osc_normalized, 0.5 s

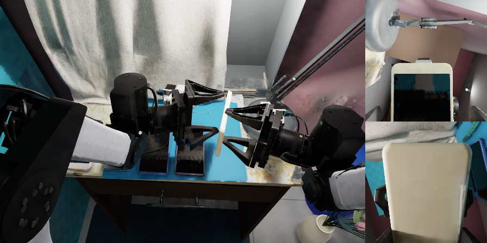R 346 -35 154, 35 93 -5, -27 5 -96, 70. L 383 -9 149, 26 -96 -10, 26 -3 96, 94. Camera 46 38 581, 59 4 -81, 6 -100 -1

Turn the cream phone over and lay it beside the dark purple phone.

[0.001, 0.000, 0.000, 0.000, 0.000, 0.000, -0.27, -0.031, -0.045, -0.002, 0.010, -0.004, -0.030, -1.00]
